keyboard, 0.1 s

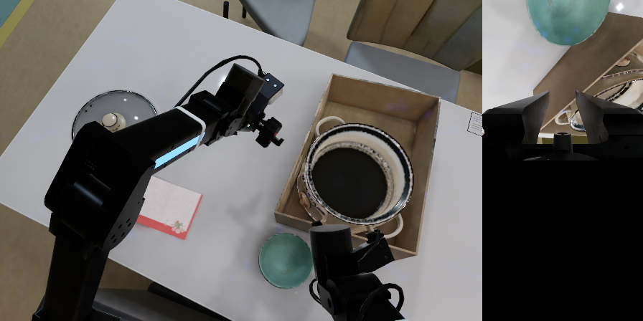R 189 750 72, 25 91 33, -37 -23 90, 36. L 50 734 363, 45 83 34, -70 9 71, 51. Camera 919, 0 94 34, 100 0 0

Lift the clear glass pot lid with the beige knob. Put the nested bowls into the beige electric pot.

R> a10 f7 s8 j3 L> a14 w2 q2 z6
